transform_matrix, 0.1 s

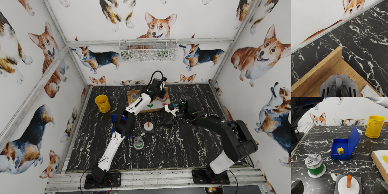R 298 -35 173, -3 98 -21, 100 3 1, 90. L 572 -87 117, 64 -50 -58, -62 -78 0, 8. Camera -119 58 878, 64 -1 -77, -3 -100 -1
right matrix: -0.013 1.000 -0.029 0.298 0.210 0.031 0.977 -0.035 0.978 0.007 -0.211 0.173; gripper: 0.090
left matrix: 0.451 -0.620 0.642 0.572 -0.361 -0.785 -0.504 -0.087 0.816 -0.004 -0.578 0.117; gripper: 0.008

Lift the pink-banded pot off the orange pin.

right matrix: -0.012 1.000 -0.027 0.298 0.210 0.029 0.977 -0.036 0.978 0.007 -0.210 0.173
left matrix: 0.439 -0.612 0.658 0.575 -0.344 -0.791 -0.506 -0.088 0.830 -0.004 -0.558 0.109; gripper: 0.000
